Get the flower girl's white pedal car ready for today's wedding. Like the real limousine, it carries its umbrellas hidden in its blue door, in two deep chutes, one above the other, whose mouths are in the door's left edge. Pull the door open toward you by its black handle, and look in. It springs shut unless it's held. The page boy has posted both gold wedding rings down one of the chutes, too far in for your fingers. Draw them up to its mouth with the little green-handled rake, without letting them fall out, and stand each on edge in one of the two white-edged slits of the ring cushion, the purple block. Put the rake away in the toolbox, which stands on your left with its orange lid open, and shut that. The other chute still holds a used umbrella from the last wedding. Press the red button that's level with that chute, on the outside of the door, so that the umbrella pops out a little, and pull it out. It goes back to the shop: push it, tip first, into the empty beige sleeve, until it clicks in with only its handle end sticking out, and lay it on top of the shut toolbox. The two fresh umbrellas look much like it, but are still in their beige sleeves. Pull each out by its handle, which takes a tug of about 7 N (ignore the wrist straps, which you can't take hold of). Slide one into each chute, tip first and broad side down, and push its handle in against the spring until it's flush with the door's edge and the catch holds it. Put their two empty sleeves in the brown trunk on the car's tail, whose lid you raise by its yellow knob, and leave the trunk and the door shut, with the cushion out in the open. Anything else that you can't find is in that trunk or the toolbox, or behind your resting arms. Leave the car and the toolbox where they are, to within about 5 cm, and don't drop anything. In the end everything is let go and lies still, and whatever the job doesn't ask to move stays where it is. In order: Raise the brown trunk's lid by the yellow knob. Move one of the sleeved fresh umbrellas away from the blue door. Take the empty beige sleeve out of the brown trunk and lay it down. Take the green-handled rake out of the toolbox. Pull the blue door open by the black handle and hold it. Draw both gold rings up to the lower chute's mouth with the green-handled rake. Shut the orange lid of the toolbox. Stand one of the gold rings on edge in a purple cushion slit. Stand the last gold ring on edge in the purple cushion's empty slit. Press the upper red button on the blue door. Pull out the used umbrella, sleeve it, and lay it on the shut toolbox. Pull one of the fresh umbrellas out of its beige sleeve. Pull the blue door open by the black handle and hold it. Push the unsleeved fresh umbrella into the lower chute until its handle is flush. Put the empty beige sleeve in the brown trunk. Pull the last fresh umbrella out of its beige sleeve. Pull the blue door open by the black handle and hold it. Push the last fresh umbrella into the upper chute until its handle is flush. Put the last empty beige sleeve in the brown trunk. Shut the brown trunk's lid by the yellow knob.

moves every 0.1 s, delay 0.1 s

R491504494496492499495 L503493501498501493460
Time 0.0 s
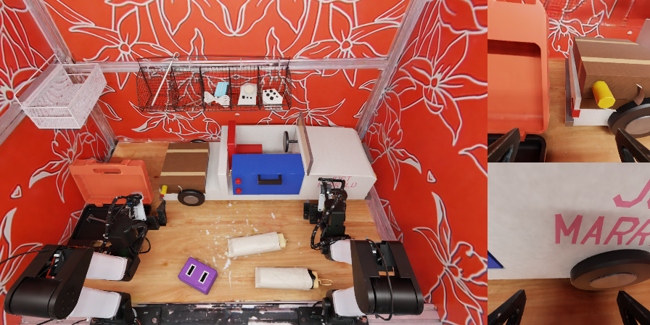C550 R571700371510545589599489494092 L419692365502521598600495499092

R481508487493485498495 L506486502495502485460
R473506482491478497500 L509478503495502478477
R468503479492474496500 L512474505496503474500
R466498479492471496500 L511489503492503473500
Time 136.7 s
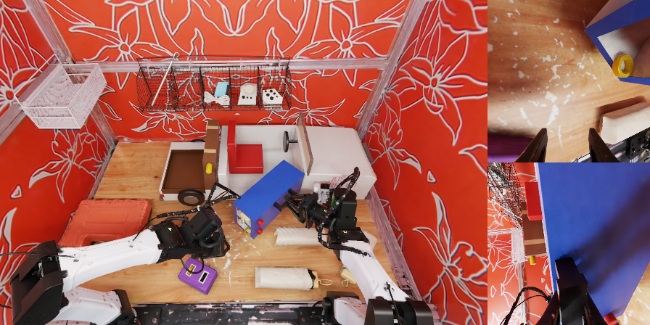C550 R535673356426528561520596480022 L485697325544585528589455497040

L531463519510487465500
L528461518510487465500
L526459519511486464500
L524458516511486464500
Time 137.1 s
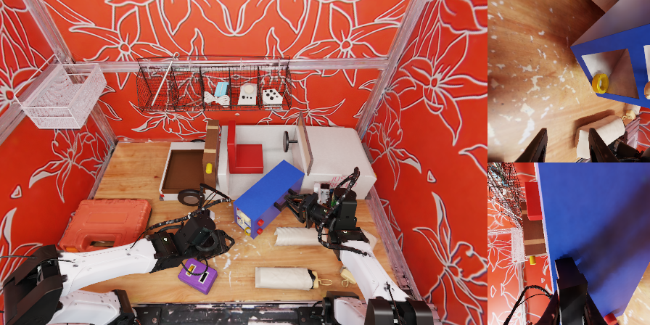C550 R535673356426528561520596480022 L490696328558572538576435507040

L523458514511487464500
L521457514511487464500
L519457514510486464500
L516458512510486464500
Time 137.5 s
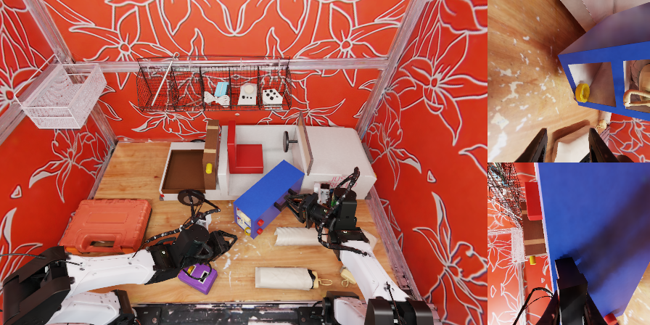C550 R535673356426528561520596480022 L493694330567554550557419512040

L513459510510486464500
L510458509510486463500
L509455508510486462500
L508457506509488464500
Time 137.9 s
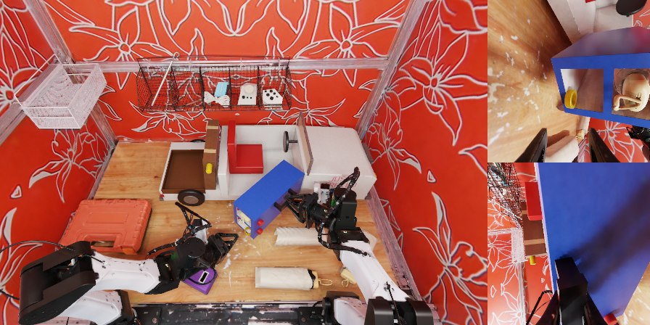C550 R535673356426528561520596480022 L494694331570536562536408514040

L508460504509490465500
L509472507508493474500
L510482508506496481500
L510485508505498486500
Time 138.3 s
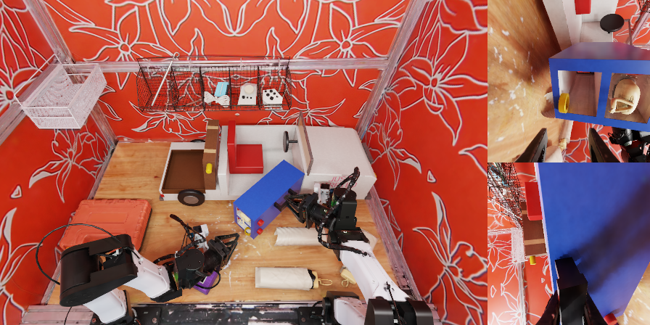C550 R535673356426528561520596480022 L496695332569522569518402513040

L510486507505499488500
L510482506505500489500
L511482506504500491500
L511481506503500492500
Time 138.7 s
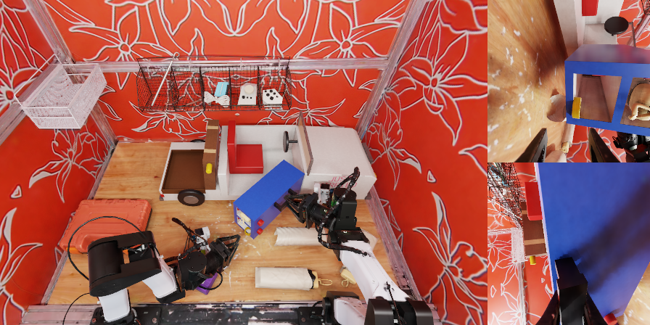C550 R535673356426528561520596480022 L496699333569521570516402513040

L511484506503500494500
L510489506502500496500
L509493506501500497500
L508495507501500498500
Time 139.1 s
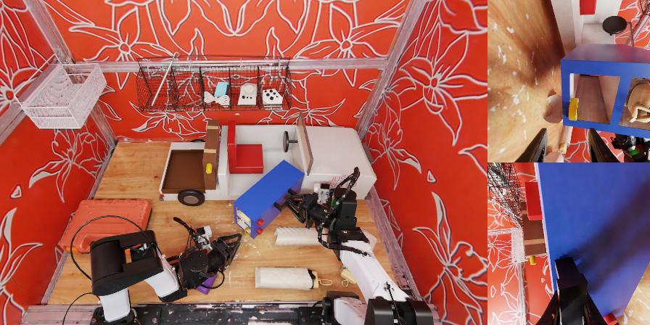C550 R535673356426528561520596480022 L498699334569520570515402513040

L508496507501500498500
L507493506
L507490505502500497500
L507487504502500496500
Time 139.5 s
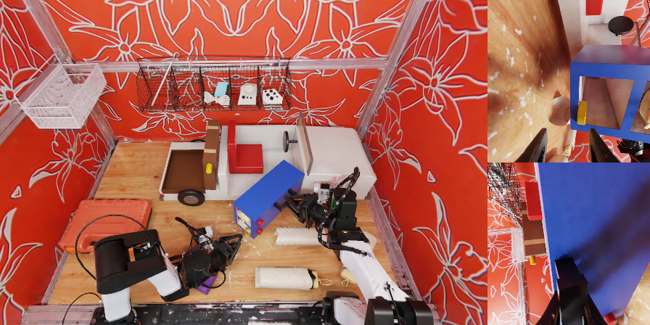C550 R535673356426528561520596480022 L498701334568523570518403514040

L507486504502501495500
L507485504502501495500
L507484504503501495500
L508484504503501495500
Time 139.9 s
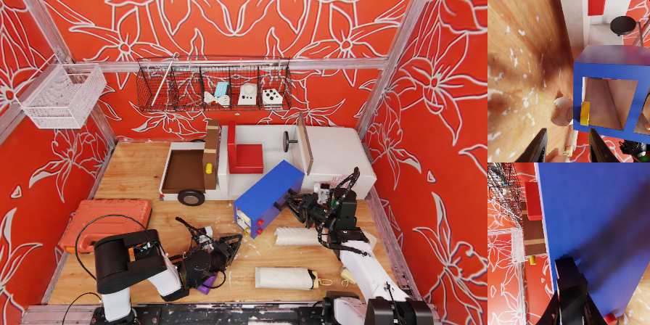C550 R535673356426528561520596480022 L498702334567524570519403515040

L508484504503501494500
L508483504503501494500
L508484504503501494500
L508484504503501494500
L508483504503501494500
L508483504503501494500
L508483504503501494500
L508484504503501494500
L508484504503501494500
L507485503503501495500
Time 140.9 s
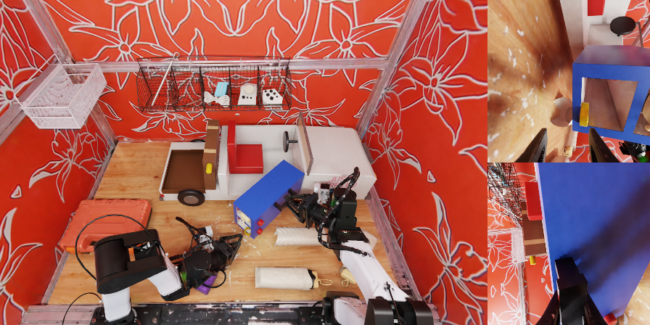C550 R535673356426528561520596480022 L498701335567523570518403515040

L506487502502501495500
L506487502502501495500
L506487502502501495500
L506487502502501495500
L506487502502501495500
L505488501502501496500
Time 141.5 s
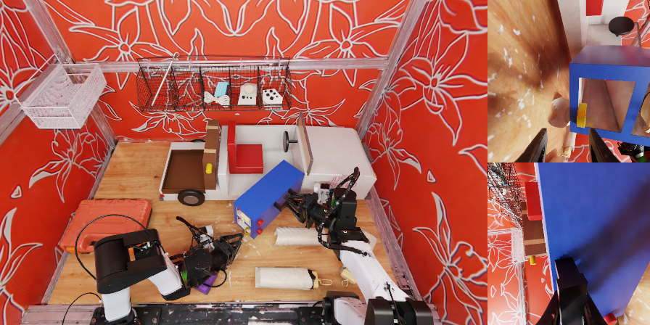C550 R535673356426528561520596480022 L499700335568522570517403514040

L503490501502501497500
L501493500
L501493500
L501493500
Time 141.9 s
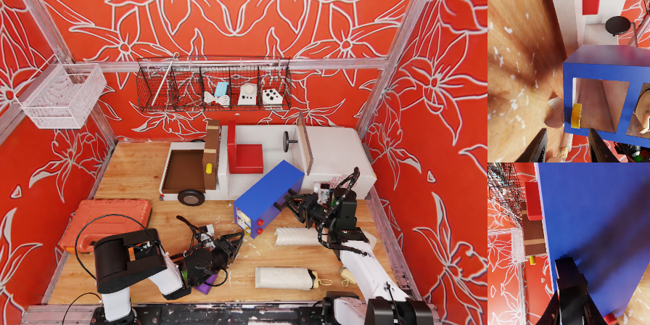C550 R535673356426528561520596480022 L500699335568521570516402514040

L501494500
L501494500
L501494500
L501494500
L501494500
L501494500
L500495500
L500496500
L500496500
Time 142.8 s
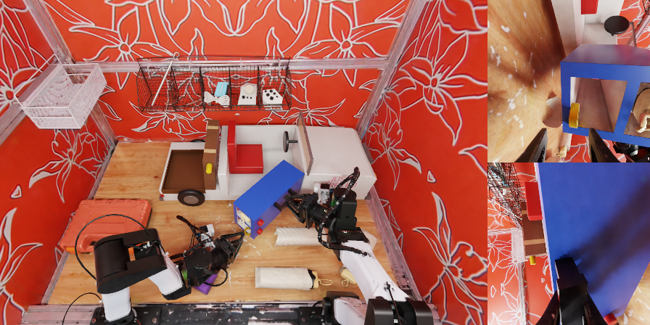C550 R535673356426528561520596480022 L500699335569520570515402513040

L500496500
L500497500
L500497500
L500497500
L500497500
L500497500
L500497500
L500498500
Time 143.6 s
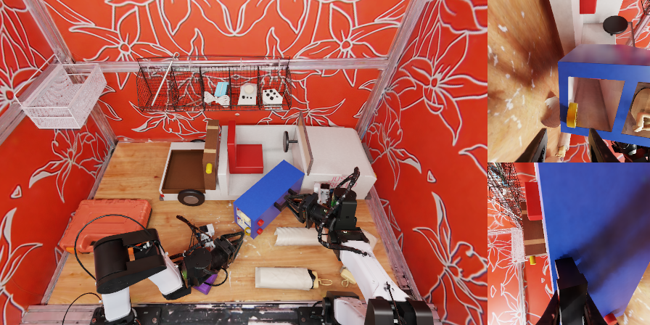C550 R535673356426528561520596480022 L500698335569519570514402513040

hold
hold
L504500504
L511500510500499500500
L514500513
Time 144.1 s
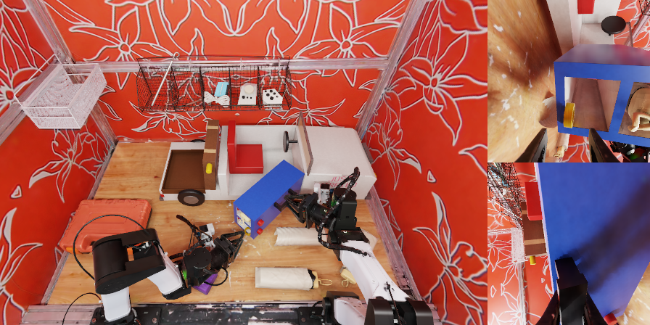C550 R535673356426528561520596480022 L501696337569517571512401512040

L510506509
L503516503497499505500
L500519501497500506500
L500518500497500506500
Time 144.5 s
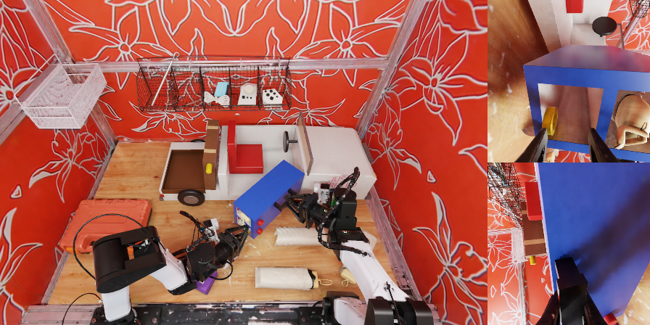C550 R535673356426528561520596480022 L504693339569514571509401510040

L500517500497500505500
L500517500497500505500
L500516500498500505500
L500516500498500505500
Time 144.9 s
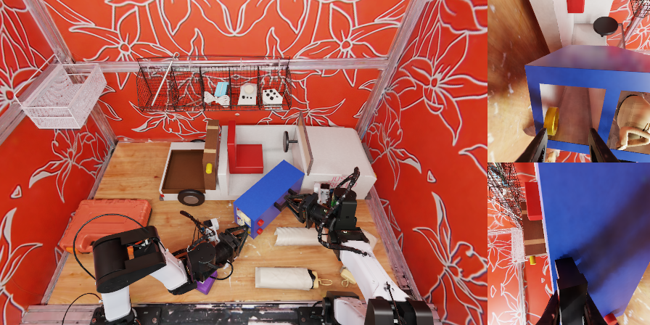C550 R535673356426528561520596480022 L504693339569515571510401511040

L499516500497500505500
L499516500497500505500
L499516500498500505500
L500515500498500504500
L500515499498500504500
L500515499498500504500
L500514500498500504500
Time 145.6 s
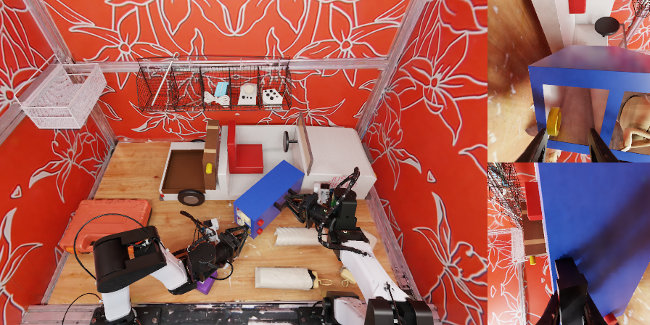C550 R535673356426528561520596480022 L504694339569515571511401511040

L500514499498500504500
L500514499498500504500
L500514499498500504500
L500514499498500504500
L500514499498500504500
L500512500498500503500
L500508499
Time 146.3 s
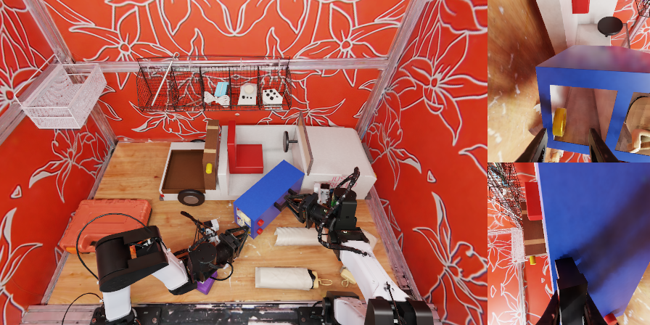C550 R535673356426528561520596480022 L504696339568517571512401512040

L500504499
L500503499
L500503499
L500502499
L500503499
L500503499
L500502499
L500503499
L500503499
L500503499
L500502499
L500509502497501503514
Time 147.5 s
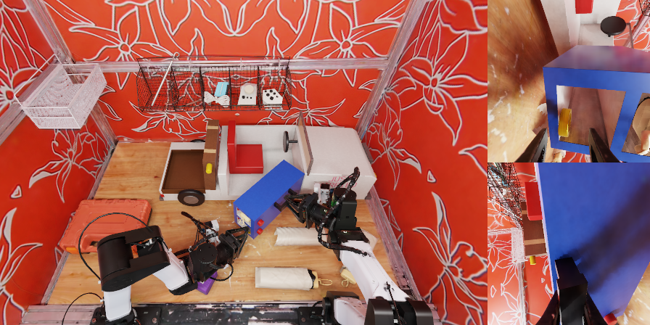C550 R535673356426528561520596480022 L504697339568518571513402512040

L499515504495501505514
L499515504495501505508
L501513505496501504500
L502512506496501503500
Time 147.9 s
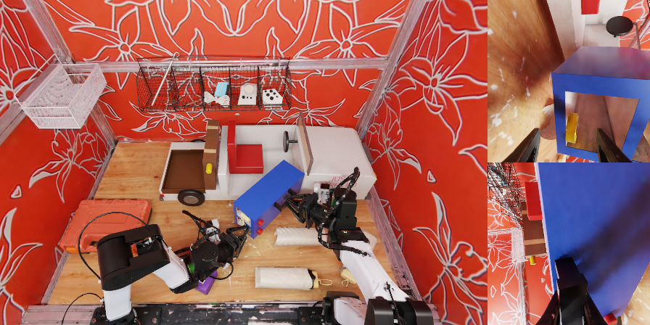C550 R535673356426528561520596480022 L504700340568523570517403515054

L502509506497501502500
L502508506497500502500
L503507506497500502500
L504507506497500502500
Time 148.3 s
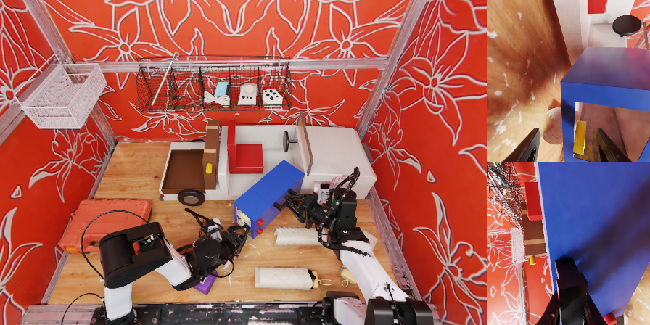C550 R535673356426528561520596480022 L505701342568525569519403516054

L501506505
L499506503
L498503501499500500500
L498498501500500499500
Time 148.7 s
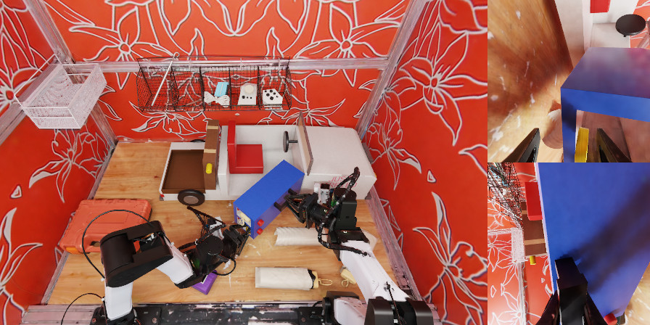C550 R535673356426528561520596480022 L505702343568526569520403517054

L498498501
L498497501
L498498501
L498498501
L498498501
L498498501
L498498501
L498498500
L498498500
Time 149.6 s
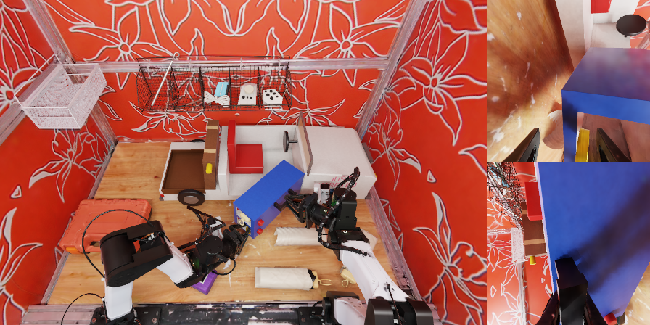C550 R535673356426528561520596480022 L505702343568526569520404517054

L498498499
L498498499
L498498499
L498498499
L499498499
L499498499
L499498499
L499498499
L499498499500500499479
L499498499501500499479
L499498499500500499489
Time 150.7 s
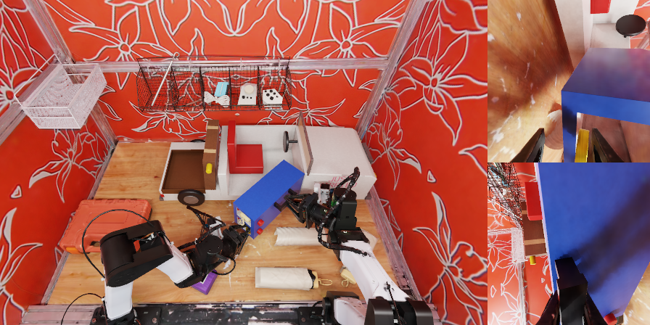C550 R535673356426528561520596480022 L505701343568525569519403517040

L498501499
L498501499
L498501499
L496502497500499499500
L494502495
L495502495
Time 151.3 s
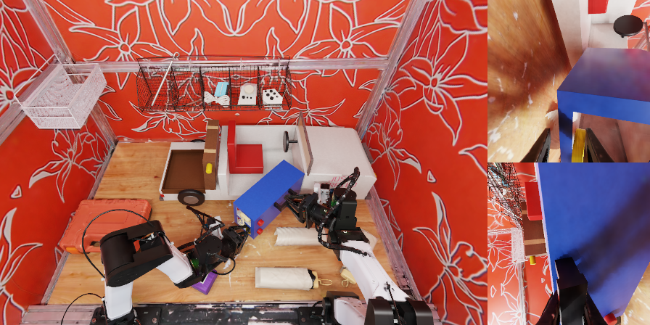C550 R535673356426528561520596480022 L505701343568524569518403516034

L496503496
L497504496
L497504497
L498504497
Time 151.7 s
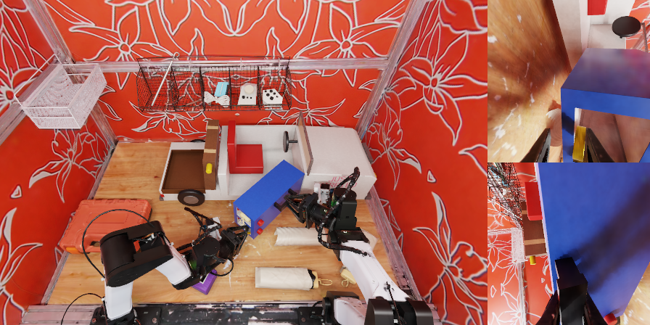C550 R535673356426528561520596480022 L504701343568524569518403516034

L499503499
L501503501499499501500
L501503501
L501503500
L501503500
L501503500
L501503500
L501503500
L502503499
L501503500
L501503501
L501503501
L501502501
L501502501
L501502501
L501503500
L500504499498498501500
L499503498499499501500
L498502497
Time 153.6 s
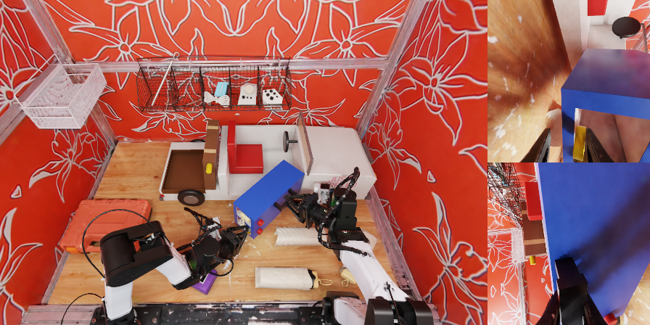C550 R535673356426528561520596480022 L504701343568524569517403516034

L498502497
L498503497
L498503497
L498503497
L498503497499500501513
L498502497499500501513
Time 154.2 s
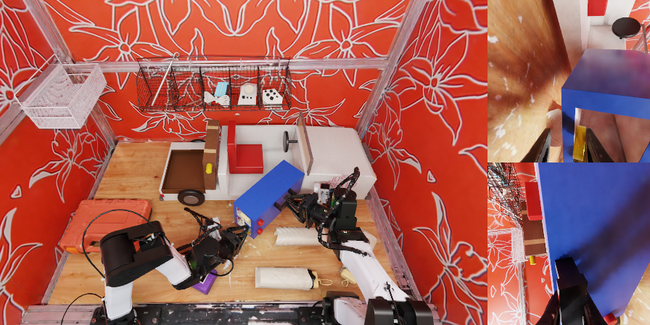C550 R535673356426528561520596480022 L504701343568524569517403517039

L498502498500500501507
L498501498
L498501498
L498501498
L498501498
L498500498
L498501498
L499500498
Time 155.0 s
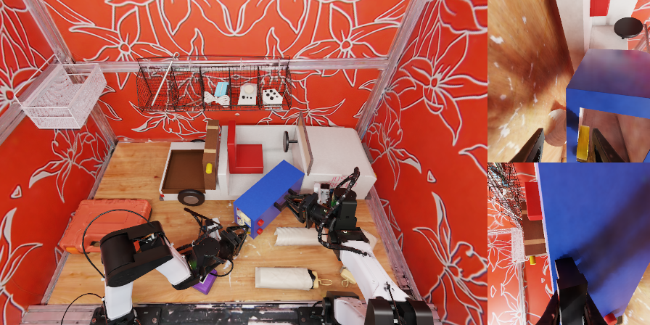C550 R535673356426528561520596480022 L503702342568525569518403517046

L500499498
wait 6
L500498500
L500498501
L500490501502501497506
L501484501504501495506
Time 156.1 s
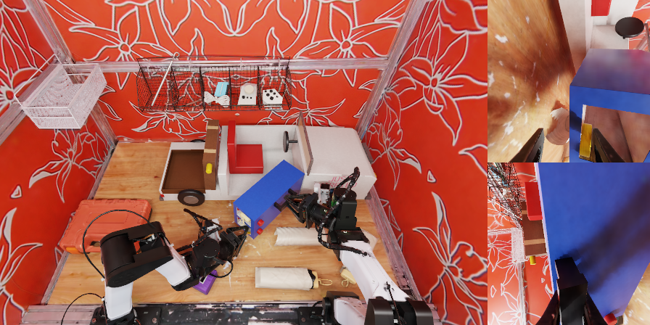C550 R535673356426528561520596480022 L503702342567525569519403517048

L501483501505501495500
L501481499505501495500
L500481497505501495500
L500484497504500496500
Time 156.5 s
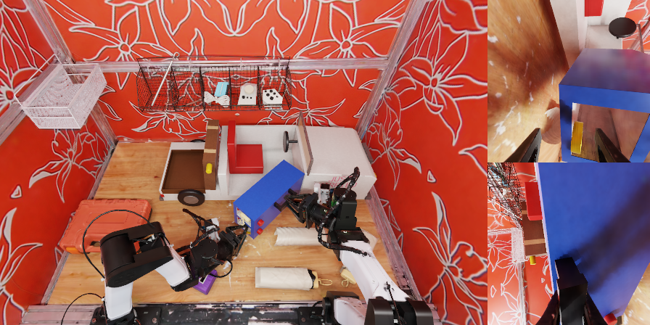C550 R535673356426528561520596480022 L503700342568522570516402515052

L500485496503500497500
L499487496503500497500
L499489497502500498500
L500491499
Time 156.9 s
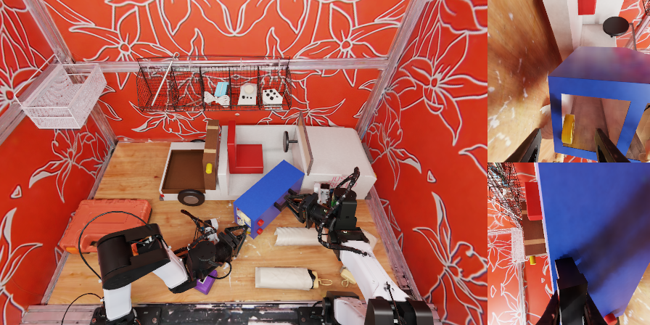C550 R535673356426528561520596480022 L502698340569519570514402513052

L501495500
L501499500500500500500
L501502500
L501502500
L501502500
L501502500
L501502500
L501502500
L500502500
L500502500
